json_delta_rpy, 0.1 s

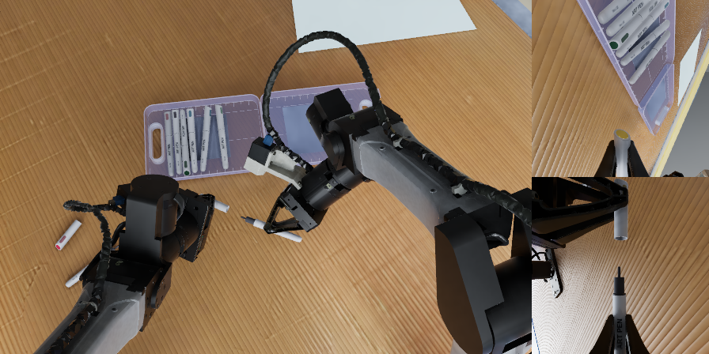R 302 -12 76, -25 69 -68, 64 -41 -65, 11. L 350 87 69, 62 -39 -68, 60 -33 73, 12. Camera 76 22 798, 39 -4 -92, -10 -99 0

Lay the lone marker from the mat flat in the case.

{"right": {"grip": 0.00}, "left": {"grip": 0.00}}
